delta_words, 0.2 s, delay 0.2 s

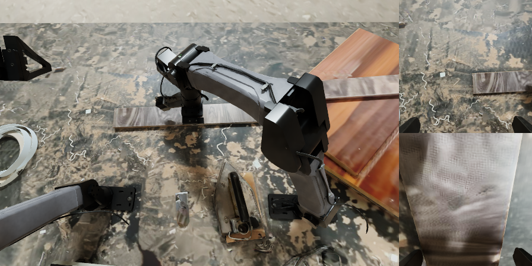R -37 536 244, -1 100 1, -2 -1 100, 92. L -362 259 220, 2 88 48, 100 -1 -2, 92. Camera 566, -3 96 29, 100 3 0

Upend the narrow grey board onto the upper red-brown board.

R right 3 down 22 near 3 tipnear 1 ccw 1 tipright 1
